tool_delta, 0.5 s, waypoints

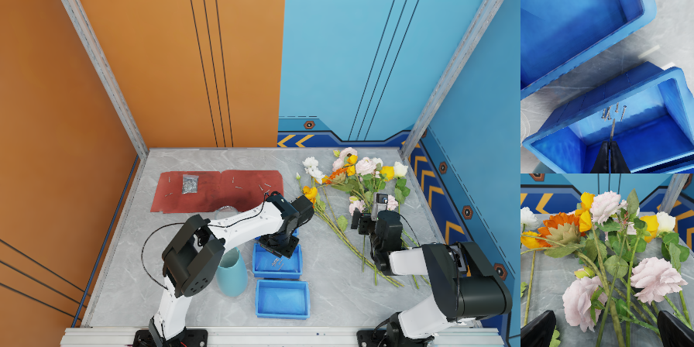R 370 817 499, 14 41 90, 99 -6 -13, 94. L 50 828 360, 0 100 1, 86 0 -50, 3. Camera 900, 0 77 63, 100 1 0

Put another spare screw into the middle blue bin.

R500500500 L498501522501498499497
